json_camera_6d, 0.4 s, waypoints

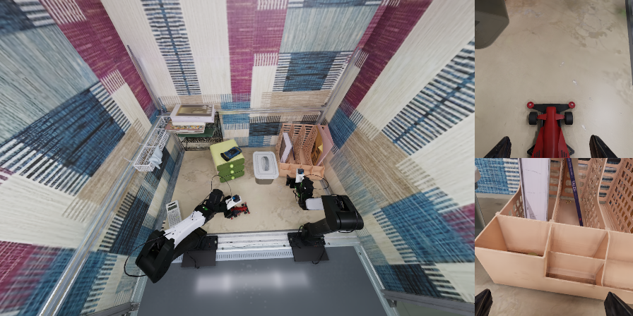R 402 127 951, 5 -54 84, 100 -2 -7, 91. L 1 296 827, 80 16 58, 29 74 -61, 65. Camera 925, -2 -63 -78
{"right": {"position": [0.402, 0.127, 0.951], "rotation": [-0.052, -0.844, -0.534, 0.998, -0.019, -0.067], "gripper": 0.091}, "left": {"position": [0.001, 0.296, 0.827], "rotation": [0.524, -0.657, -0.541, 0.290, 0.735, -0.612], "gripper": 0.065}}

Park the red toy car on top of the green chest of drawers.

{"right": {"position": [0.402, 0.127, 0.951], "rotation": [-0.052, -0.844, -0.534, 0.998, -0.019, -0.067], "gripper": 0.091}, "left": {"position": [0.021, 0.329, 0.881], "rotation": [0.524, -0.664, -0.534, 0.294, 0.729, -0.618], "gripper": 0.064}}
